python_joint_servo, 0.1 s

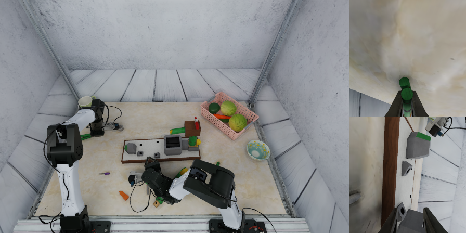R joints 66 113 43 43 40 -69, 282 58 64, 86 36 -35, 34 9 94, 34. L joints 3 131 102 -48 -18 80, 484 377 27, 19 31 -93, -94 -20 -26, 13. Camera -127 -64 881, 65 0 -76, -1 -100 0
right.servo_j([1.158, 1.972, 0.757, 0.748, 0.692, -1.210])
right.gripper.move(0.034)
left.servo_j([0.050, 2.286, 1.773, -0.839, -0.308, 1.404])
left.gripper.move(0.013)

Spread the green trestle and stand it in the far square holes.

right.servo_j([1.214, 1.824, 0.617, 0.813, 0.814, -1.066])
left.servo_j([0.043, 2.183, 1.784, -0.937, -0.238, 1.426])
left.gripper.move(0.000)
